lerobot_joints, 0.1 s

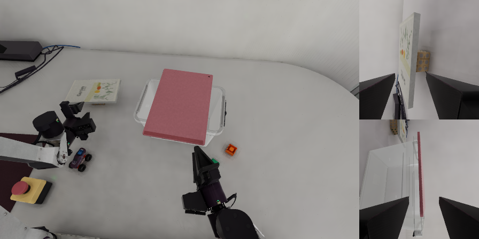R joints 56 92 10 83 33 -88, 269 -69 189, 92 39 0, 2 -5 100, 46. L joints 11 113 34 58 5 89, 447 367 88, 93 10 -35, -34 -10 -94, 50. Camera 107 -37 635, 51 5 -86, 9 -100 0
{"right_j1.pos": 55.5, "right_j2.pos": 92.2, "right_j3.pos": 10.4, "right_j4.pos": 83.5, "right_j5.pos": 32.6, "right_j6.pos": -88.2, "right_grip.pos": 52, "left_j1.pos": 11.2, "left_j2.pos": 113.4, "left_j3.pos": 34.1, "left_j4.pos": 58.4, "left_j5.pos": 4.9, "left_j6.pos": 88.7, "left_grip.pos": 56}

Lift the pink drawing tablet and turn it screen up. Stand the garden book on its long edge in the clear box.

{"right_j1.pos": 55.0, "right_j2.pos": 93.9, "right_j3.pos": 11.2, "right_j4.pos": 84.4, "right_j5.pos": 31.6, "right_j6.pos": -89.4, "right_grip.pos": 51, "left_j1.pos": 11.4, "left_j2.pos": 115.8, "left_j3.pos": 35.1, "left_j4.pos": 59.8, "left_j5.pos": 4.8, "left_j6.pos": 89.7, "left_grip.pos": 54}
